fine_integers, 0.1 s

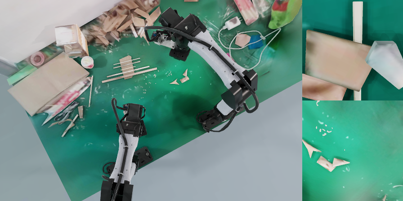R 294 -164 191, -1 0 -100, 66 -75 0, 40. L 114 143 16, -2 1 -100, -20 -98 0, 4. Camera 87 71 1225, 9 -5 -99, -48 -88 0
29400,-16435,19064,-29410,-11001,111,3970,11438,14315,1615,-31196,3218,316,392

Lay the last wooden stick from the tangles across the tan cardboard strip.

29394,-16425,19070,-29414,-11037,113,4024,12094,13861,4845,-31290,3228,-85,0
